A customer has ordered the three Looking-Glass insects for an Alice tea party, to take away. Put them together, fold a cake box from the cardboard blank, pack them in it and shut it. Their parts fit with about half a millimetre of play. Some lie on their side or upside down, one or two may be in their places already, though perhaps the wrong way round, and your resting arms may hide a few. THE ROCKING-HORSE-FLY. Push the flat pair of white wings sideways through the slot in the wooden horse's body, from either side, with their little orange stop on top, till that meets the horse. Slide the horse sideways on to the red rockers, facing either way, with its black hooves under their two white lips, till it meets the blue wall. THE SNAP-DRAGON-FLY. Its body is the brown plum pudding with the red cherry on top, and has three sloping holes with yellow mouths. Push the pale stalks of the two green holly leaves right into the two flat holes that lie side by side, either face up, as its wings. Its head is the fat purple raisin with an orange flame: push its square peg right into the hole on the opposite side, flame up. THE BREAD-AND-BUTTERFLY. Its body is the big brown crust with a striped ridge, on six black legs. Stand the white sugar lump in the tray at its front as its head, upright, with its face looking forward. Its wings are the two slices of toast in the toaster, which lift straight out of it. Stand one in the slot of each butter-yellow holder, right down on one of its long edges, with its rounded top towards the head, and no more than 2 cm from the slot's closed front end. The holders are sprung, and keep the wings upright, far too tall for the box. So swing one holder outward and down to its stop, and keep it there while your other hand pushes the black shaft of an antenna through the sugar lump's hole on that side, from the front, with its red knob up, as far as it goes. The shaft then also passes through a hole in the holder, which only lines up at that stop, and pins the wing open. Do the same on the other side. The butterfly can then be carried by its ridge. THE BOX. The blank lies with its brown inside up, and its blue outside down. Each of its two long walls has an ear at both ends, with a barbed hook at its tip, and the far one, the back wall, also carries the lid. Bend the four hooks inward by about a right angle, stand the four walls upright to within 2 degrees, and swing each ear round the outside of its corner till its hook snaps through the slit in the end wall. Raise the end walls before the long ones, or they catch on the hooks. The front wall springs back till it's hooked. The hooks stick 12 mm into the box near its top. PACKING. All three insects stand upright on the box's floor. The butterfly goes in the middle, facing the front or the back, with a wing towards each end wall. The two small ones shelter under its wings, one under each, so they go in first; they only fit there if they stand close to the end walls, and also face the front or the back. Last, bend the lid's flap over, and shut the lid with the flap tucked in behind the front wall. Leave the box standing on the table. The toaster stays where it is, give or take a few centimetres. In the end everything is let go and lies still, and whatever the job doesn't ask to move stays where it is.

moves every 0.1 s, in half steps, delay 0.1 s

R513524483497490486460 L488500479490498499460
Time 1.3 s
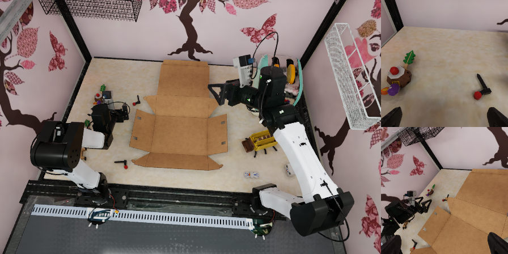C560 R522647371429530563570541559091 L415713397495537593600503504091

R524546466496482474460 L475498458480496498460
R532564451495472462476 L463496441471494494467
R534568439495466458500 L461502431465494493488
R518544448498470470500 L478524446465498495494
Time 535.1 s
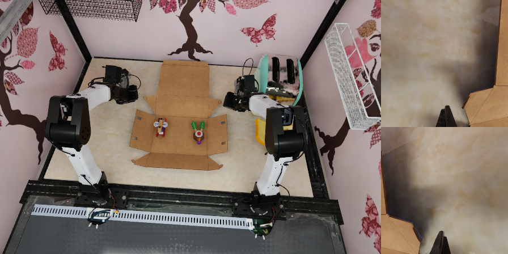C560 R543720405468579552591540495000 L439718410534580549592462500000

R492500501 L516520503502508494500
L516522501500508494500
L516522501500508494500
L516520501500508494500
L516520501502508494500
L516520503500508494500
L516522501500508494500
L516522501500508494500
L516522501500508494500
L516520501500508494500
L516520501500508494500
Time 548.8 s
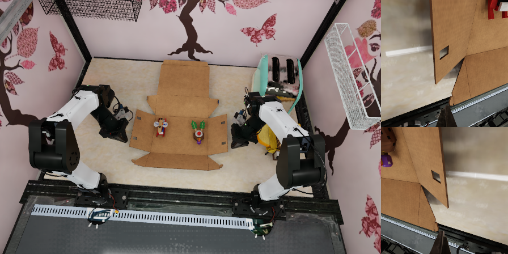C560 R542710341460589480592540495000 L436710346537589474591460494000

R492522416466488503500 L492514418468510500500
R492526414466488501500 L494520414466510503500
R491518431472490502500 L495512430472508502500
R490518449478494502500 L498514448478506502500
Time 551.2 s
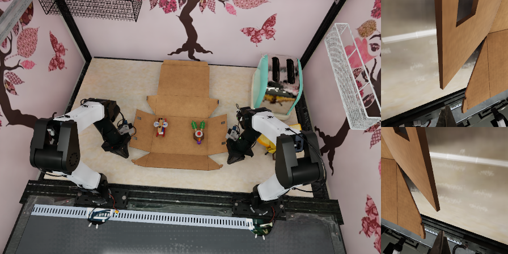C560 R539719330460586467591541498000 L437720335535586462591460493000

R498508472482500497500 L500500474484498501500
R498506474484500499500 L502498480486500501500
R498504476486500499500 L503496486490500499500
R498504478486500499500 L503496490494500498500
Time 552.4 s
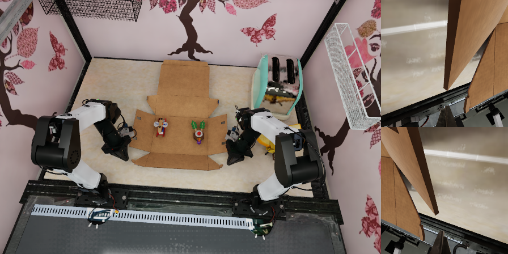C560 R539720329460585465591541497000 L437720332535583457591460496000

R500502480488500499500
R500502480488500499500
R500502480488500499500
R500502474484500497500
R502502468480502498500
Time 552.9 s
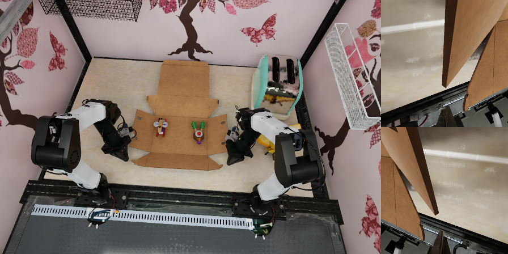C560 R539720328460584464591541497000 L437720331535583456591459496000

R502502472482502497500
R500500478486500497500
R499500484490500497500
R500498494496500498500
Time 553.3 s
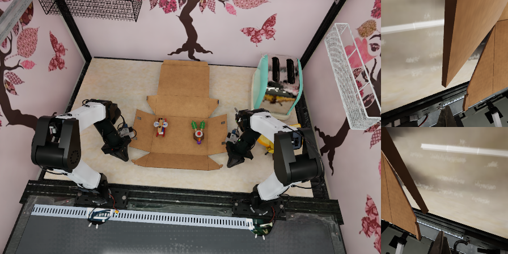C560 R539720326461583460591541494000 L437720331535583456591459496000

R500498500500500500500
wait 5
R488500501 L510502499
R478500500 L520504498
R472496502 L524500500
R472492506 L522498504
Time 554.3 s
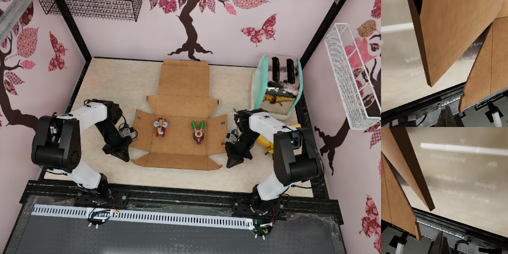C560 R538720325462583459592540495000 L439720331534583455591460496000

R475490512 L521496508
R477488514 L519494513
R479490514 L519494515
R481492513 L519494517
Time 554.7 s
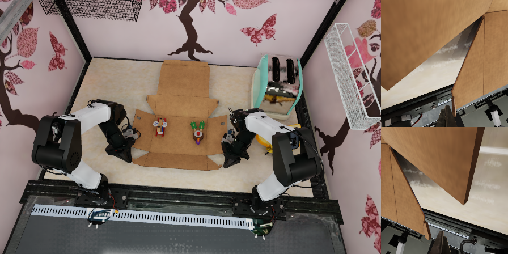C560 R535719325462583459591540495000 L441719329534582453592460496000

R481494511 L519496517506498498500
R481496511 L517496515506498498500
R483498511 L517498517506496498500
R483498513 L517498517506496498500
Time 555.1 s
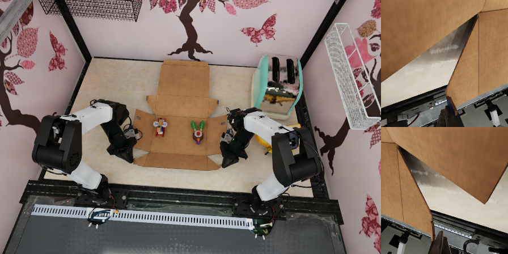C560 R533719325462583459592540495000 L443719329533582453592461496000

R485498513 L515498519508498497500
R487498513 L514498521508498495500
R489500511 L512498521508498495500
R491500513 L510498521508498495500
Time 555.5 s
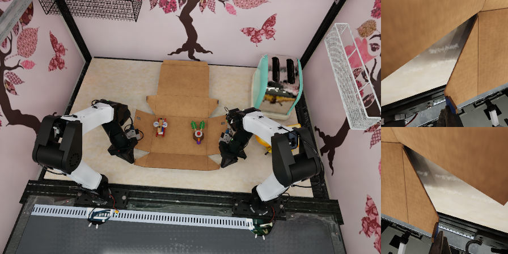C560 R532719325462583459592540494000 L444719329533582452592461497000

R491500513 L510500521508498495500
R491500513 L510500521508498495500
R491500511 L510500521508498495500
R491500513 L510500521508498495500
R493498511 L510500521508498495500
R493498511 L507500517508498497500
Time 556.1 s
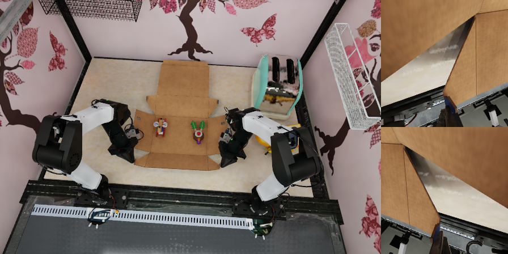C560 R532719326462583459592540494000 L444719329534582453592460496000

R495498508 L505502512
R495498508 L500502504
R495500508
R495500508
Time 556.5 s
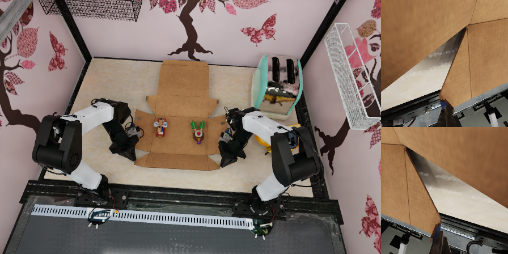C560 R532719326461583459592540494000 L445719331535582456591459496000

R495500508
R495498508
R495500508
R494500506
R496500506
R496500504
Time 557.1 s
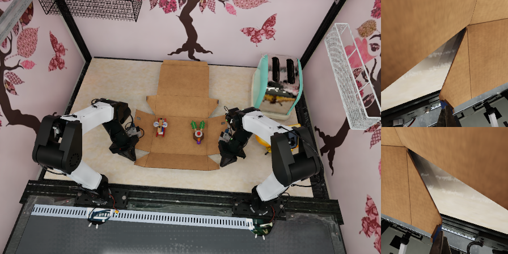C560 R531719326461583459591540494000 L445719331535583456591459496000

R496500504
R496500504
R496500504
R496500504
R496500504
R498498504
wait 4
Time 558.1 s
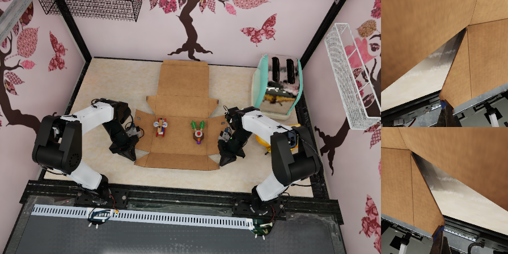C560 R531719327461583460591541494000 L445719331535583456591460496000

R510498497 L490496501
R518494499 L482494501
R524494496 L478492500
R522492496 L480492500
R524492494 L482490497
R523490492 L482490497
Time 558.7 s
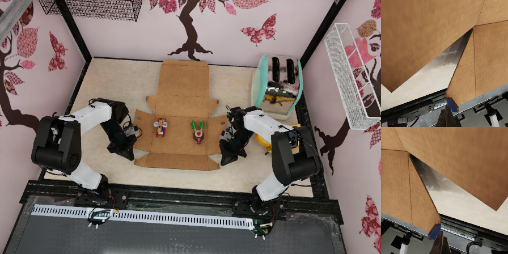C560 R532718327460582460591541494000 L443718332534583457592460496000

R527490492 L478488498
R529490492 L478488498
R525490492 L482488497
R521490492504496496500 L488490497
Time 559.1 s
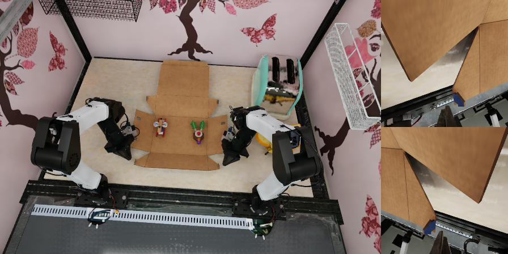C560 R534718327459582460591542493000 L440718332534583457592460497000

R517492493504496496500 L492492497
R516494493504496496500 L494494496
R516496493502496496500 L494494496
R516496493 L496494496
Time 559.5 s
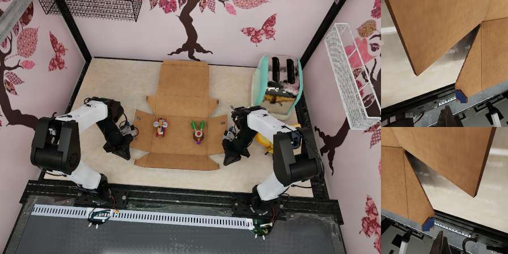C560 R535717327459582460590542494000 L439717332534583457592460496000

R516496493 L498496498
R516496493 L498496498
R516496495 L498496498
R514496495 L498496498
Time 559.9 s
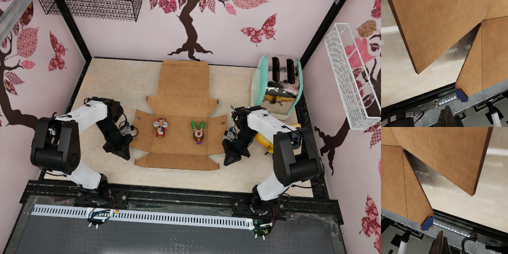C560 R535717327460582460591542494000 L439717332534583456592460496000

R510498495 L498496498
R506498498 L498496498
R506498498 L498496500
R504498498
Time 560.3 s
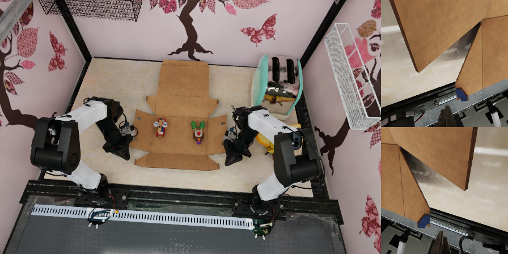C560 R536717327460582460591541495000 L439717331534583456592460496000

R504498498
R504498498
R504498498
R504498498
R504498498
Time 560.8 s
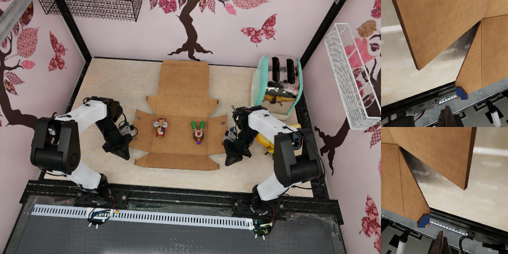C560 R536717327461583460591541495000 L439717332534583456591460496000

hold
hold
hold
hold
R508486525510506503532 L496490504
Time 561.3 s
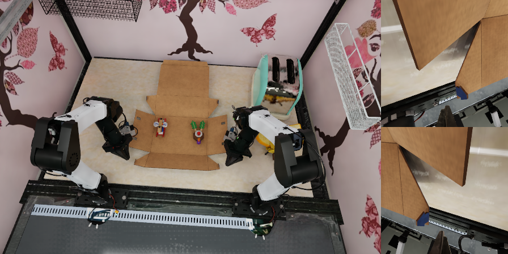C560 R537717326461583460591541495000 L439717332534583456591460496000

R514472551521512508532 L491480511
R515466561525514510518 L491476513
R516470573531514514500 L487474513
R514476577531514516500 L487474511498500500500
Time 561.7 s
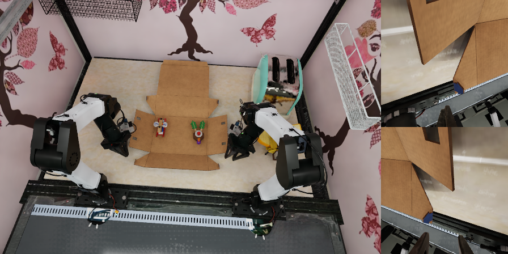C560 R540713333456585470590543493032 L438713334535584458591459496000

R509484568527512514500 L489480509
R506486580533514518500 L488490529506494494532
R507488590540514519500 L490498549515490489532
R504488580535512517500 L492502549515490489519
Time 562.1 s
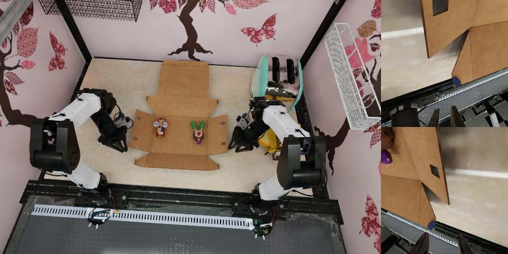C560 R543711342451586484587548491032 L436710338537584461591459497022

R505494588539514517500 L501508562523488486500
R505498596542514519500 L505512572529486484500
R504500586537514517500 L505512568527486484500
R502514580533512518500 L504512580533484481500
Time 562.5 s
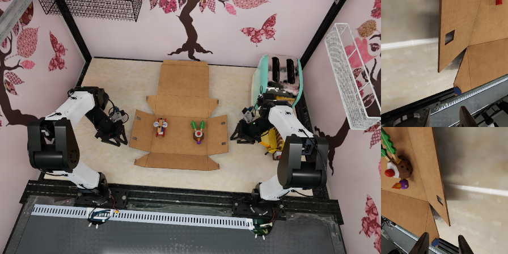C560 R546711353445584502583555492032 L434710345543586473589455499031

R495528573529510518500 L505512592539482479500
R488530557521508514500 L506512600542480477500
R485526543515506511500 L505512598541482479500
R482518531511504509500 L508512582535484479500
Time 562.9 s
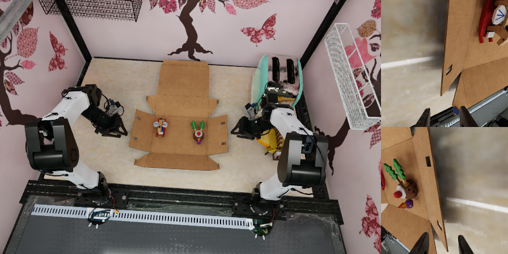C560 R547714361442580514581559495032 L432711357550586492586449499031

R482516525507502510500 L511518567527486482500
R479518518503502508500 L514520555521488484500
R477520514503500508500 L514520549517490485500
R477518510503500508500 L513518539513490487500
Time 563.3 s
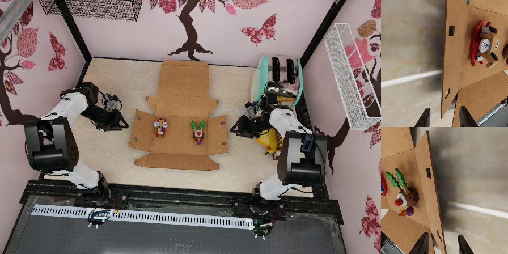C560 R547715363442579518580560495032 L432712365555583506583445496031

R481514509501500508500 L514520531509492489500
R483512509500500506500 L518522521505494492500
R483510509500500506500 L517520517503496492500
R485508509500498506500 L519522513501498492500
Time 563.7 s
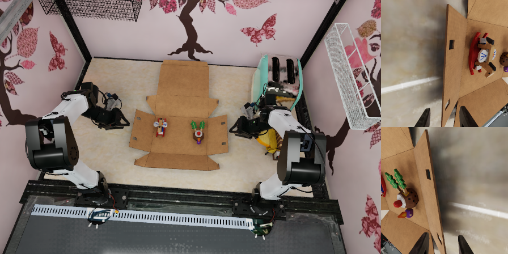C560 R546716363442579518580560495032 L433713368557582511582443497031

R484508507500498506500 L523524512501498492500
R486508507500498506500 L523524508501500492500
R486508507502498506500 L523518508502500494500
R487508509502498506500 L519514509502500494500
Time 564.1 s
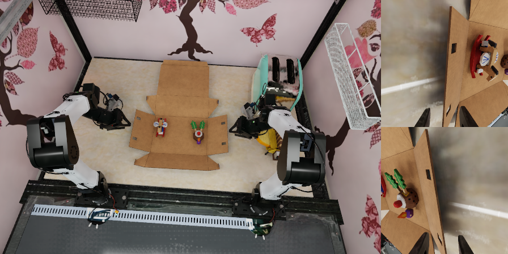C560 R546716363442579518580560495032 L433715369557582511582443498031

R486508507502498506500 L517512507502500494500
R486508507502498506500 L514512505502500494500
R486508507502498506500 L514512505502500494500
R486508507502498506500 L514512503500500494500
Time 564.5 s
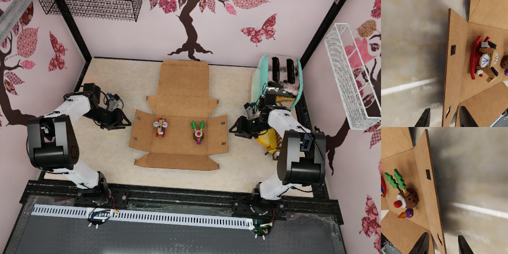C560 R546716363442579518580560495032 L434715369557581512582443497031

R486508507502498506500 L514512503500500494500
R486508507500498506500 L514512503500500494500
R490506505 L514512503502500494500
R494502502 L514512503502500494500
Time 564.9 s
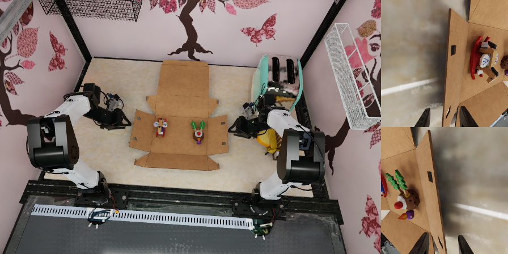C560 R545717364440578518579561496032 L434715369557581512582443497031

R496498502 L514512503500500494500
L514510505502500494500
L514508505502500494500
R488510503 L523518506502500494500
R482516505 L529528508502502494500
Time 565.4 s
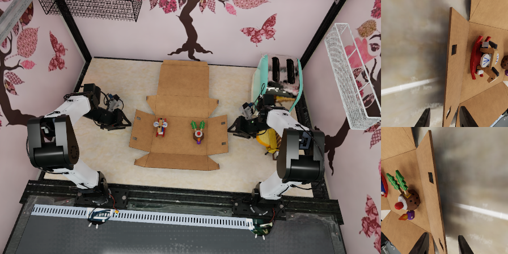C560 R544717365440578518578562496032 L434715369557581512582443498031

R480522505 L533532508502502494500
R488518505 L527528510502500494500
R490514507 L523524510502500494500
R491512509 L523524512502500494500
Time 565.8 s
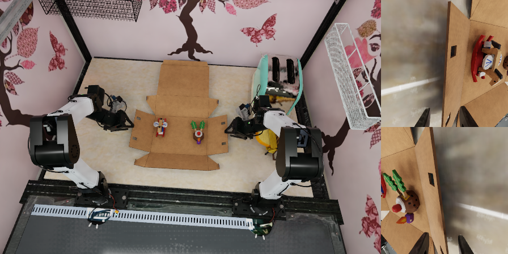C560 R542720365439577517578562496032 L436718369557581511582443497031

R488516507 L525526508
R490518507 L527528506
R490518505 L527526506
R494514506 L523522508
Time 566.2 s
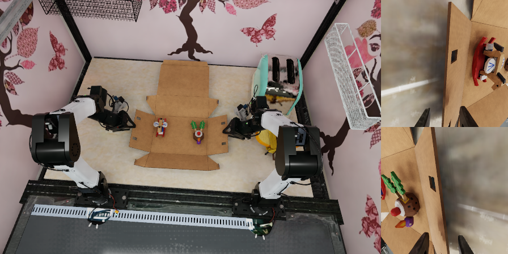C560 R540722365439577517578563496032 L438720370557581511582443497031

R498510506 L519518507
R502506506 L516516505
R502506504 L516514503
R502506502 L516514503
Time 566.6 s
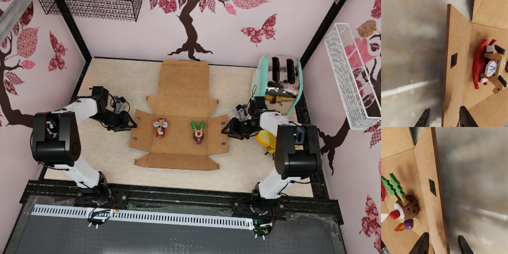C560 R539723366438577518577563496032 L439721370557581511582443497031

R502506500 L514514503
R504506500 L514514501
R504506500 L514512501
R504506500 L514512501
R504506500 L514512501
R504506500 L514512501
R504504500 L514512501
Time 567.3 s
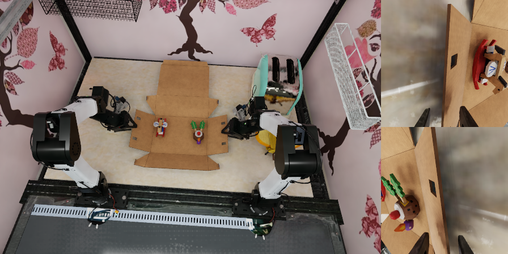C560 R539723366438577518577563496032 L439721371557581512582443497031

R504504502 L512510501
R502504502 L510506503
R502504502 L506502504
L504500502
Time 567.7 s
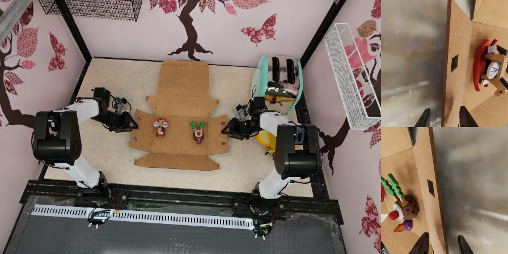C560 R539723366439577518578563496032 L440723371559580511581441497031

hold
hold
R502502500500500498494 L502500500500500500494
R502500500500500498494 L502500500500500500494
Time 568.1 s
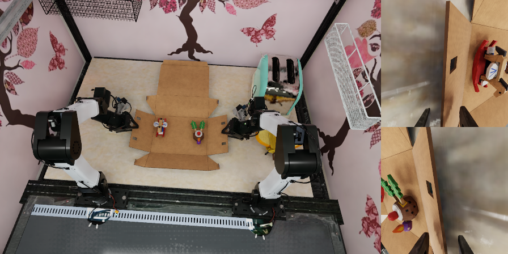C560 R539723366439577518578563496031 L440723371559580511581441497030

R500500500500500498488 L502500500500500500488
R500500500500500498490 L502500500500500500490
R500498500500500500494 L502500500500500500494
hold
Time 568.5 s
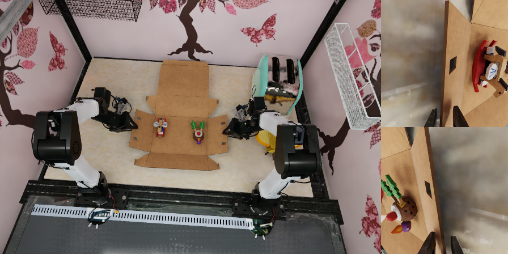C560 R539723366440578518578562496018 L440723371559580511581441497017

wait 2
R488484501500500500494 L512486499502500500494
R476470500500500500494 L524472498502500500494
R466456501502500500494 L534458499502500500494
R458438505 L540444501
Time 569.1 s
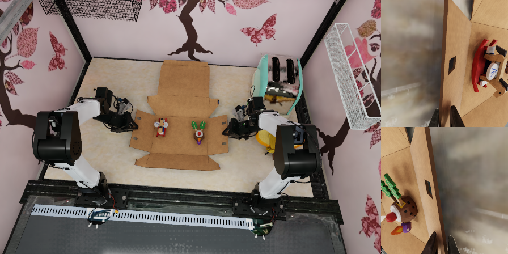C560 R538724365441579517579560495012 L442723370558581511581442498011

R462444505504500506495 L534450501502500496494
R472458506503500508494 L524464502502500496495
R482470505503500508495 L512478501502500496495
R490476505502500504495 L500488502
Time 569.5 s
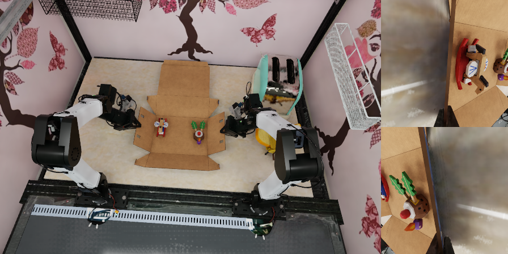C560 R534719366440578518579561495004 L447718370560579511580440497003

R498484504 L500488502
R498484504 L500488502
R498484504 L500488502502500504504
R498484504502500498504 L500488502
R498486504 L500488502
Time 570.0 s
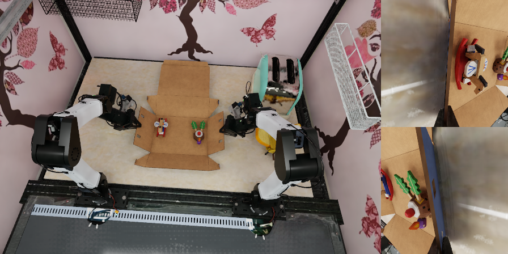C560 R533718366440578517578562495003 L447717370560579511580440497003

R500486504 L498488502
R498488504 L498490502
R498488504 L498490502
R498488504 L498490502
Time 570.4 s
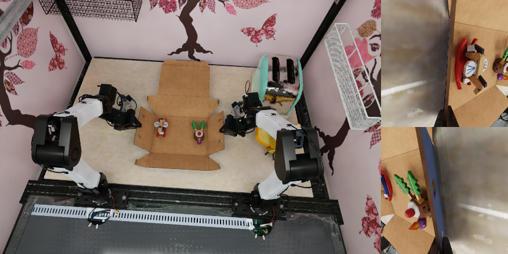C560 R533718366440578517579561495003 L447717370560579511580440497003

R498488504 L498490502
R498488504 L498490502
R498488504 L496490502
R498488504 L496490504
R500490506 L496492506
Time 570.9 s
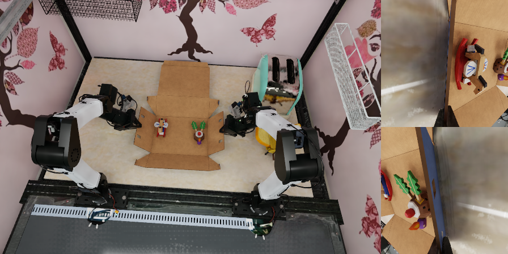C560 R533718365441579516579561495003 L447717370559580510580441498003

R501490508 L497492508
R501492508506500502500 L497494508
R501492508506500504500 L497494508
R499492510506500504500 L497494508
R495486508505500492500 L507488508505500514500
R489482509504500480500 L517484509506500528500
